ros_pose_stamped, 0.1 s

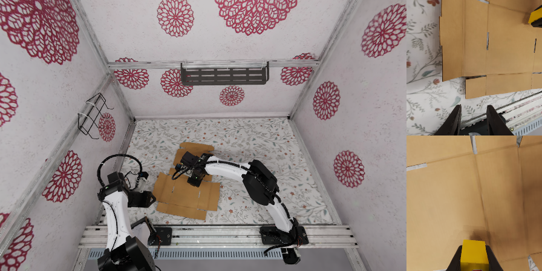R 256 107 35, 10 24 -97, 93 -37 0, 24. L 137 301 100, 25 -37 -90, -16 -93 33, 32. Camera -126 41 891, 63 1 -78, -1 -100 -2
right_pose: {position: {x: 0.2557, y: 0.1075, z: 0.0354}, orientation: {x: -0.820, y: -0.557, z: -0.108, w: 0.074}}
right_gripper: {position: 0.0241}
left_pose: {position: {x: 0.1372, y: 0.3011, z: 0.0995}, orientation: {x: 0.972, y: -0.057, z: 0.138, w: 0.180}}
left_gripper: {position: 0.0324}

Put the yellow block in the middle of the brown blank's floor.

right_pose: {position: {x: 0.2335, y: 0.1295, z: 0.0511}, orientation: {x: -0.792, y: -0.594, z: -0.115, w: 0.087}}
right_gripper: {position: 0.0193}
left_pose: {position: {x: 0.1372, y: 0.3011, z: 0.0993}, orientation: {x: 0.972, y: -0.057, z: 0.138, w: 0.180}}
left_gripper: {position: 0.0323}
